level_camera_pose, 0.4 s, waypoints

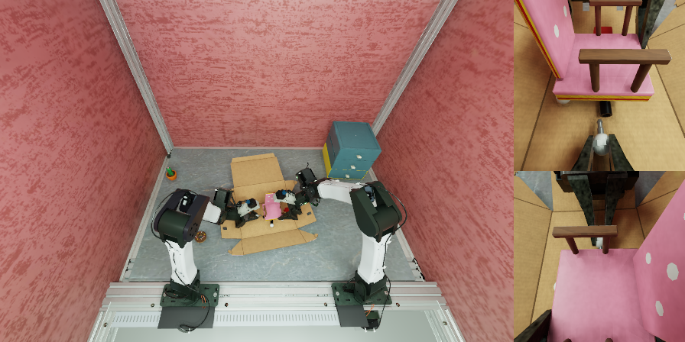R 111 816 451, -76 64 -12, -16 0 99, 78. L 6 846 433, 85 51 16, 18 1 -98, 16. Camera 869, 1 77 64, 100 -2 0
R528704363424564488484500599078 L501711358585551516518501402016

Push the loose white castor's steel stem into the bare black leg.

R528704363424563487483500599072 L501712357586549514516500401002
